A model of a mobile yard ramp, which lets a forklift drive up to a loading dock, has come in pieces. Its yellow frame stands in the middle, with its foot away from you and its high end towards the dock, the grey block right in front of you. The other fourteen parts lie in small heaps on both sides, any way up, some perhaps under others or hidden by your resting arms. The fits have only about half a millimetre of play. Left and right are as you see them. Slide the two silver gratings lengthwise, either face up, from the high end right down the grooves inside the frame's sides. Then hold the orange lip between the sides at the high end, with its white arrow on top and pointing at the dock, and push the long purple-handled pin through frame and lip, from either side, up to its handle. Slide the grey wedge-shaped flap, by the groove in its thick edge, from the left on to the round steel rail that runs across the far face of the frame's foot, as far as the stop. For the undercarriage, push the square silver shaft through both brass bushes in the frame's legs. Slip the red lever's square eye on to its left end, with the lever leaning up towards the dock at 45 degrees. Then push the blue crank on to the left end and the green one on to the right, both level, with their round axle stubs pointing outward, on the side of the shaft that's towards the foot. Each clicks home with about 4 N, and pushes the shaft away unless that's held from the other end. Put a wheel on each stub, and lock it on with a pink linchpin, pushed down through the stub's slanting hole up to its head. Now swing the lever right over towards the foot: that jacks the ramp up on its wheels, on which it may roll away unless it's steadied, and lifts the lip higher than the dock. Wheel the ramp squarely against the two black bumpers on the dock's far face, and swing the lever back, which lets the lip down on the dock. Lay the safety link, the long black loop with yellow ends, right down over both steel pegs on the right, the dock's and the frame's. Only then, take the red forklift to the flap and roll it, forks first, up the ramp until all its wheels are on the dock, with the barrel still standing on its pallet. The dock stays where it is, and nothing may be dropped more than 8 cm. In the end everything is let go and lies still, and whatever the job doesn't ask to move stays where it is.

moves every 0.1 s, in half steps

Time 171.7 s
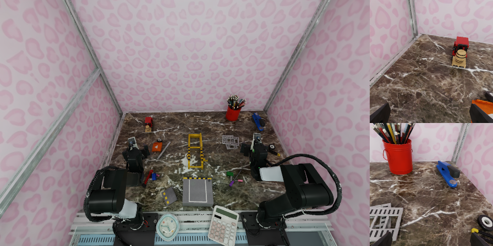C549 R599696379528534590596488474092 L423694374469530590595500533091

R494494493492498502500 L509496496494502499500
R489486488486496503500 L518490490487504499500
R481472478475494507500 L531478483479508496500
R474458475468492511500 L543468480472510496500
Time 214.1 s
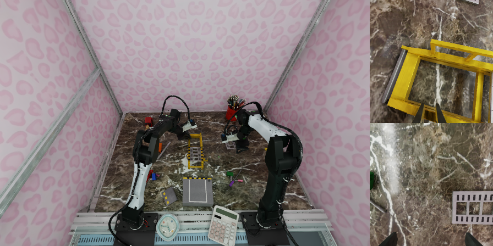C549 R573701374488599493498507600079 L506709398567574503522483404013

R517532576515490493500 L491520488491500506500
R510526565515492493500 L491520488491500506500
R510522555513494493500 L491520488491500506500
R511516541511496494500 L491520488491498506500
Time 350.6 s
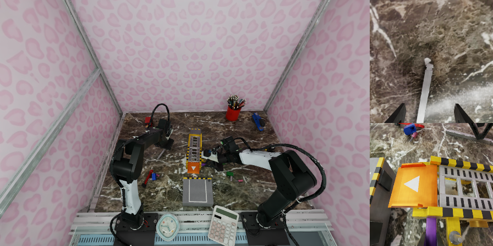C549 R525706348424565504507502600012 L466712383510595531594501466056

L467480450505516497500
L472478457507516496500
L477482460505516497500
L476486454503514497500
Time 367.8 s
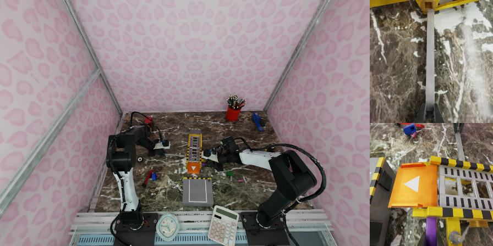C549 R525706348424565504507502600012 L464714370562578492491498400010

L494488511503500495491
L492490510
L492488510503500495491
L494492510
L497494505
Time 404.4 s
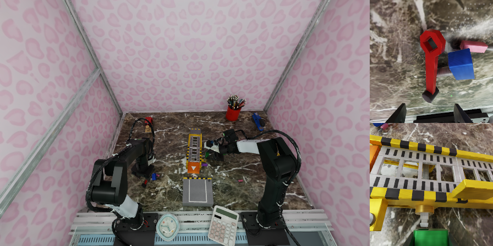C549 R530713367423563508511501599038 L441708329494596474595498469055

L500496500480506472500
L501494496474508467500
L504492491472510463500
L508490488474510467500
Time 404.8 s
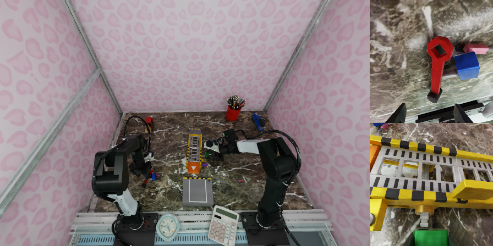C549 R530713368423563508511501599038 L438709332506593464594483470055

L509490486477510470500
L513490483485508477500
L512490481488506484500
L512490481491504488500
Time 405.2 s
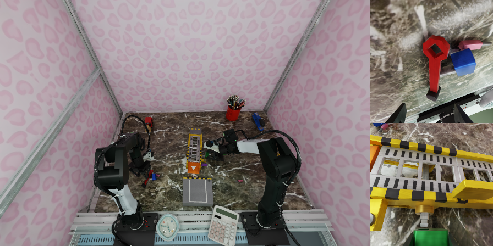C549 R530713368423563508511501599038 L438708332512591459591474469055

L511492483492504492500
L511492485494502491500
L510492488494502493500
L508494488495502495500
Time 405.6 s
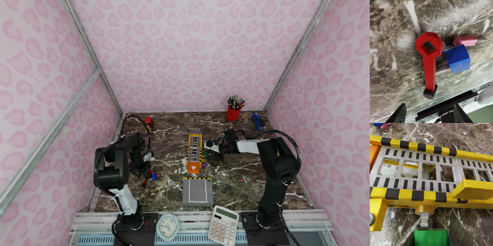C549 R530713368423563508511501599038 L439708331514590458590471468055

L505496493
L503498495
hold
hold
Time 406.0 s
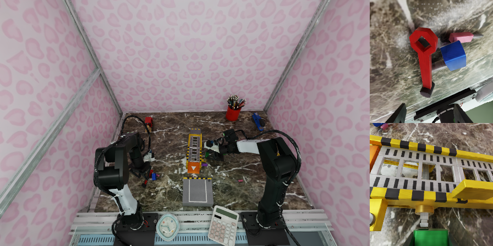C549 R530713368423563508511501599038 L440707330515589456590470468055

hold
hold
L502506500509496496472
L502512498519492494472
L503520495527490490484
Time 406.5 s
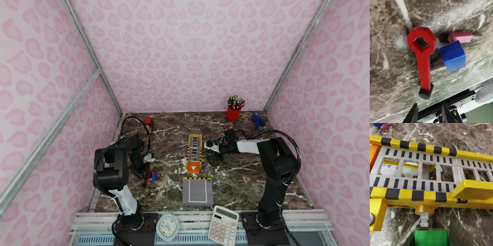C549 R530713368423563508511501599038 L440708328517589458590468470028

L502520500535490490500
L503516512531494493500
L502512518523496495500
L502518518516498499500
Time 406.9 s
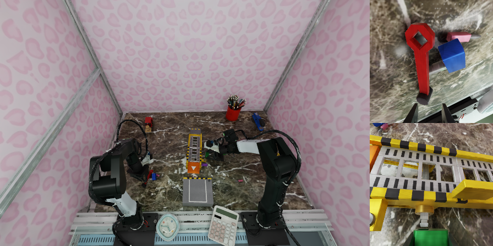C549 R530713368423563508511501599038 L440710328521592468590468469027

L503526512510500500500
L503530505508500500500
L503532503508500500500
L503532503506500499500
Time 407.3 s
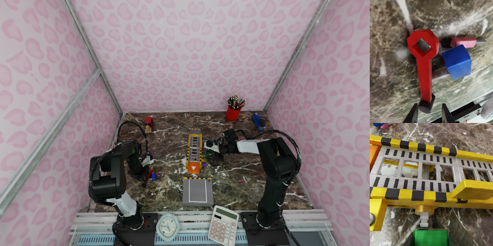C549 R530713368423563508511501599038 L441712328522593470590469469027

L503532503
L503528505
L503526505
L503520503
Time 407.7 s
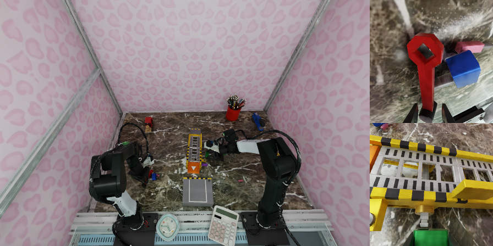C549 R530713368423563508511501599038 L441715328522593470590469469027

L503518503
L502516502
L502514502
L502512502
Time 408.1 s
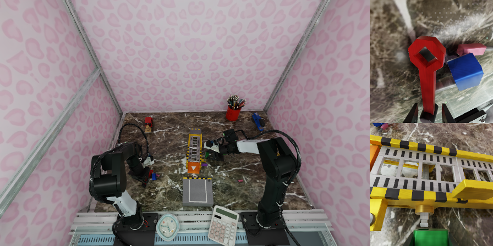C549 R530713367423563508511501599038 L441715328522593471590469469027

L502512502
L502510502
L500506502
L500504502502500502473
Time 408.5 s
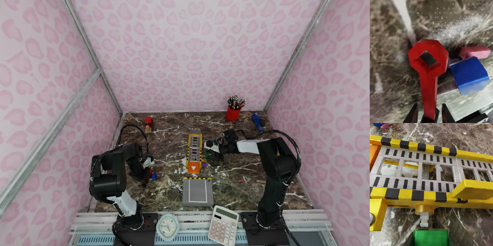C549 R530713367423563508511501599038 L441717328522593472590469469020

L500502502500500502473
L500500500500500500488
L500500500500498500488
L500500500500498500488
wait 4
L500494500
L500488500
L500478500
L500468500
L500458498
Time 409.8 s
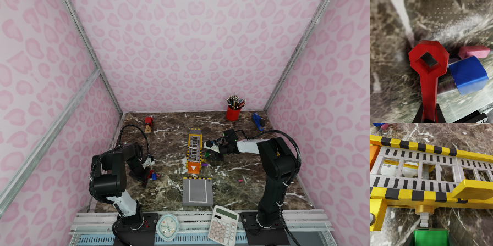C549 R530713368423563508511501599038 L441716327522593471590469469012

L498450502
L499458506
L499468504
L498476502
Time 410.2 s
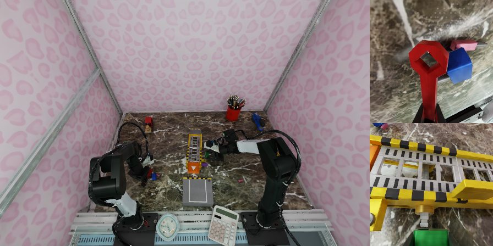C549 R530713368423563508511501599038 L441713328522593471590469469012

L498478502
L499480504
L499480506
L499484506
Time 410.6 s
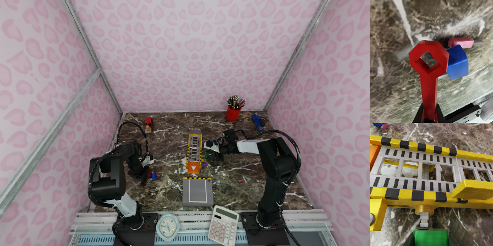C549 R530713368423563508511501599038 L441711328522593472590469469012

L499488504
L500496500
hold
hold
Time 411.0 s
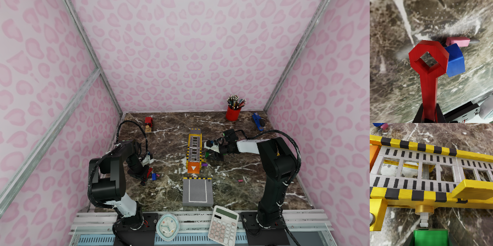C549 R530713368423563508511501599038 L441710328522593472590469469012

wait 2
L503496505500494502490
L506490511499488504490
L511482522497476505490
L517478529495468507490
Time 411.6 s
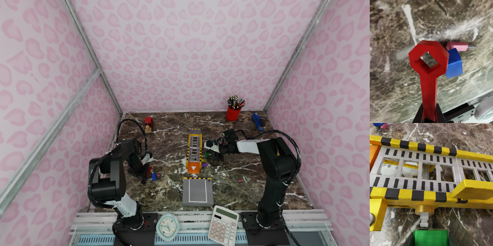C549 R530713368423563508511501599038 L442708330522594474592471475012

L519478533493458508490
L523482532490452508490
L525488531488448509490
L526494533486446509490
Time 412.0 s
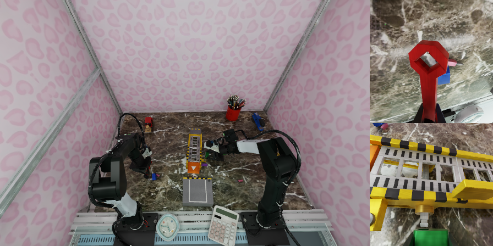C549 R530713368423563508511501599038 L445704336524595478597475496012

L526498533486446511490
L524500536486444511490
L523504538486444511490
L523508538486444511490
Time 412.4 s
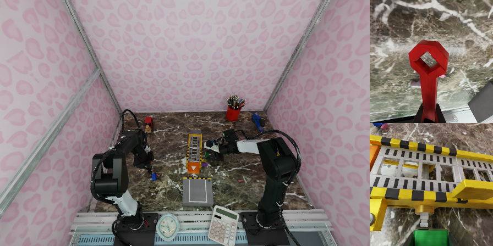C549 R530713368423563508511501599038 L448703342525595480596480522012

L523512538488444511490
L523514540488444511490
L522518546490442512490
L522522553492442512490
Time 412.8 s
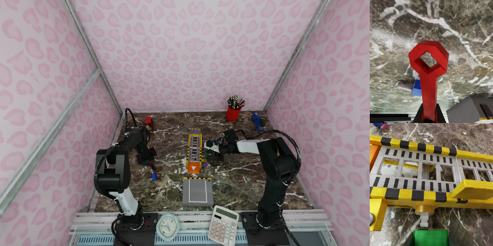C549 R530713368423563508511501599038 L452703347525595481587487547012

L524526552494444511490
L524528552494444511490
L524532554495444513490
L523536557495444513490
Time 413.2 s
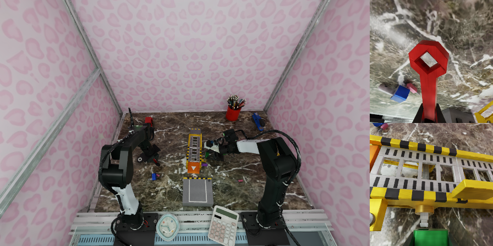C549 R530713368423563508511501599038 L455706353524596483573493568012

L520542553495448513490
L515544548496454511490
L510540537498464511490
L505538532500472508490
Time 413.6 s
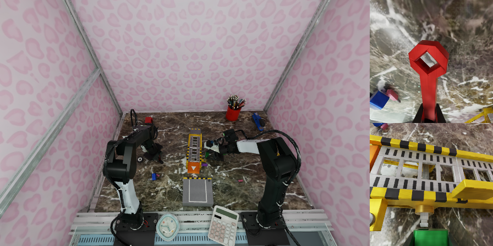C549 R530713368423563508511501599038 L458710357524596485557499582012

L504534528502480508490
L503536524502486508490
L502536520502488508490
L499532516501492506490
